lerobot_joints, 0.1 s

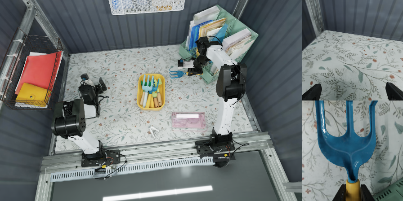R joints 1 120 101 -64 -17 -82, 431 -245 84, 10 30 -95, 99 -12 7, 19. L joints 3 98 28 55 -5 -6, 426 341 98, 95 13 -27, 16 -98 10, 90. Camera -163 38 922, 46 -3 -89, -10 -99 -2
{"right_j1.pos": 1.2, "right_j2.pos": 120.4, "right_j3.pos": 100.6, "right_j4.pos": -63.5, "right_j5.pos": -17.1, "right_j6.pos": -81.6, "right_grip.pos": 21, "left_j1.pos": 3.4, "left_j2.pos": 98.3, "left_j3.pos": 27.5, "left_j4.pos": 54.7, "left_j5.pos": -4.9, "left_j6.pos": -6.3, "left_grip.pos": 100}

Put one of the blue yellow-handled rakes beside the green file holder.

{"right_j1.pos": 1.8, "right_j2.pos": 125.9, "right_j3.pos": 97.2, "right_j4.pos": -58.8, "right_j5.pos": -18.7, "right_j6.pos": -90.0, "right_grip.pos": 0, "left_j1.pos": 3.4, "left_j2.pos": 98.3, "left_j3.pos": 27.5, "left_j4.pos": 54.7, "left_j5.pos": -4.9, "left_j6.pos": -6.3, "left_grip.pos": 100}
